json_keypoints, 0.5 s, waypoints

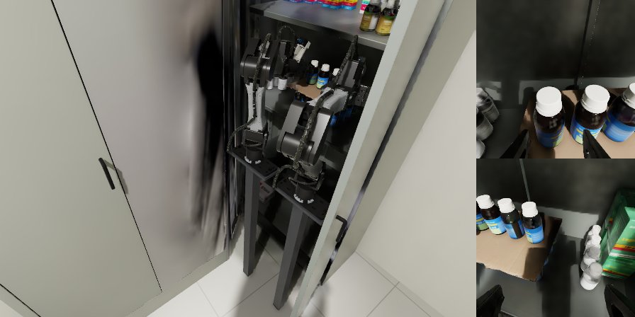R 319 -31 233, 89 27 -36, 29 -96 0, 93. L 424 252 211, 97 -9 -21, -9 -100 3, 51. Camera -564 -450 696, 48 58 -66, 77 -64 0
{"right": {"points": [212.4, -64.0, 276.3, 302.9, 22.9, 233.2, 336.1, -85.3, 233.3]}, "left": {"points": [307.0, 262.9, 235.5, 420.7, 216.3, 211.6, 427.1, 286.9, 209.8]}}

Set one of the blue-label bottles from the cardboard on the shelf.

{"right": {"points": [212.1, -64.1, 276.2, 302.6, 22.8, 233.1, 335.8, -85.4, 233.2]}, "left": {"points": [310.3, 267.1, 240.2, 424.5, 221.3, 217.3, 430.8, 291.4, 216.8]}}
